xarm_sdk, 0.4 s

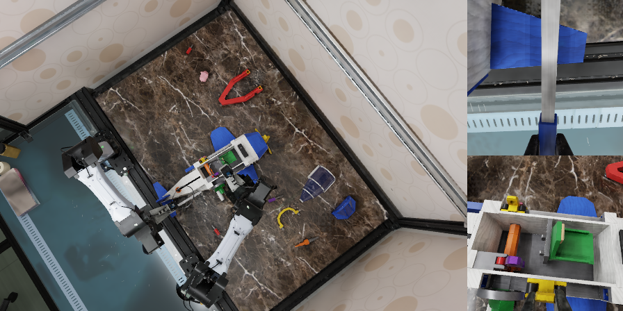R 315 -64 144, 0 73 -68, 100 2 3, 15. L -6 -24 100, -1 1 -100, -8 -100 -1, 12. Camera 262 -157 1346, 9 12 -99, 81 -59 0
right.set_servo_cartesian([315.3, -63.8, 144.4, 177.4, -46.9, 93.3])
right.set_gripper_position(135)
left.set_servo_cartesian([-5.9, -24.0, 99.9, -179.7, 0.5, -4.6])
left.set_gripper_position(113)

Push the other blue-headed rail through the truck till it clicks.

right.set_servo_cartesian([308.8, -67.3, 130.6, 180.7, -45.9, 90.9])
right.set_gripper_position(0)
left.set_servo_cartesian([-7.7, -24.2, 98.9, -179.7, 1.4, -4.8])
left.set_gripper_position(0)
